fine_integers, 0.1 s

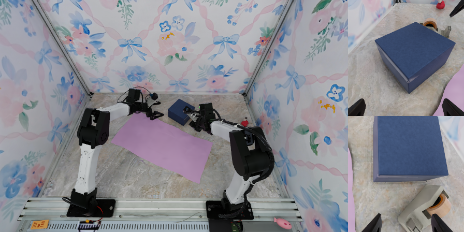R 446 -177 89, 66 25 -71, 68 -60 42, 57. L 528 29 87, 27 -87 -41, -96 -27 -4, 92. Camera -115 -58 822, 62 0 -78, 1 -100 1
44581,-17701,8869,24636,13435,11553,5743,52826,2929,8748,17517,-13584,11672,9160

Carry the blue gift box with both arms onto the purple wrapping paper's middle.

44895,-16587,8765,24441,14213,11321,5676,52381,1514,8168,16825,-13958,10859,9160
